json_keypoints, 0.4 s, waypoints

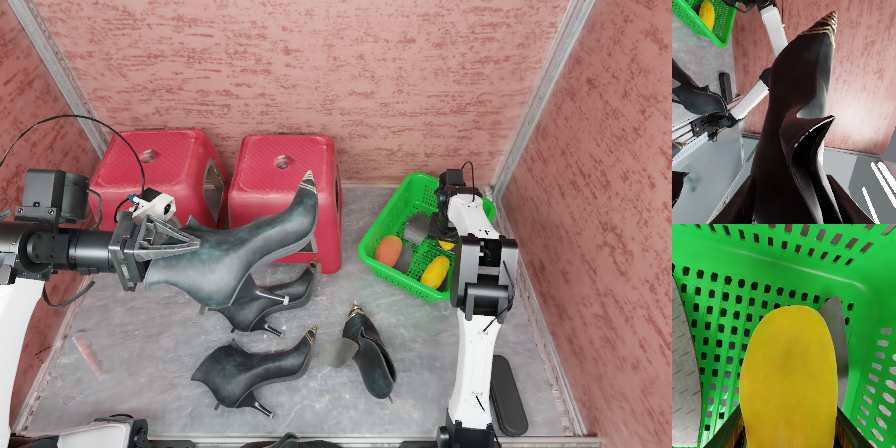R 524 -383 34, 27 -20 -94, -33 -94 10, 51. L 189 128 436, 7 -98 -19, 6 -18 98, 49. Camera -121 -69 891, 63 -1 -78, 0 -100 1
{"right": {"points": [492.0, -358.9, 147.4, 536.2, -349.3, 30.7, 512.6, -415.8, 37.8]}, "left": {"points": [180.3, 245.3, 458.4, 191.1, 121.4, 470.0, 186.8, 134.0, 402.0]}}

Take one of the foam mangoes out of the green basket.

{"right": {"points": [486.6, -359.0, 165.0, 524.1, -350.9, 46.6, 502.5, -412.5, 53.8]}, "left": {"points": [180.3, 245.0, 459.4, 190.2, 125.3, 448.3, 188.4, 130.2, 423.2]}}
